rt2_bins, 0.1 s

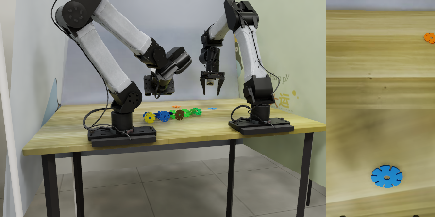R 336 -199 72, -20 11 -97, -34 -94 -4, 58. L 194 86 107, 89 -4 -45, -4 -100 0, 50. Camera -812 306 262, 95 -24 -21, -24 -97 0

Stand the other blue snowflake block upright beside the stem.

0 127 128 124 128 130 129 100 141 135 127 137 145 131 118
